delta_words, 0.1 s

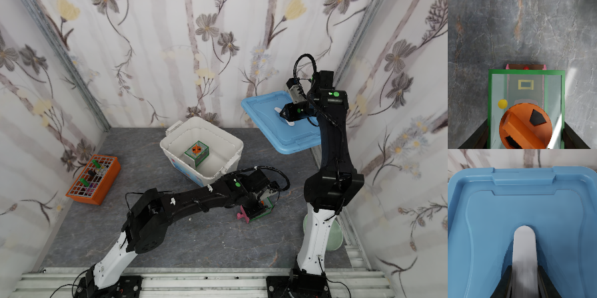R 245 513 605, -33 71 63, 91 7 40, 26. L 130 737 321, 41 89 17, 37 0 -93, 65. Camera 803, 0 77 63, 100 -1 0

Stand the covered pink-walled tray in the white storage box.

R right 0 tipaway 0 close 26 L up 25 away 1 tipaway 1 tipright 2 close 16
